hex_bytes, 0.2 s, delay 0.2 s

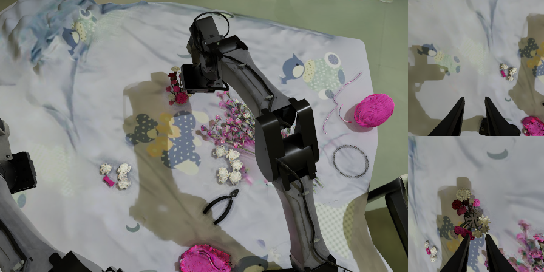R -34 804 532, -37 90 24, 92 32 23, 29. L -370 684 238, -11 94 34, 95 0 32, 36. Camera 886, 0 90 43, 100 0 0

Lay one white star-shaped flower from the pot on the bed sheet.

8067FF8057FD8017F7BD580080080080080080099A
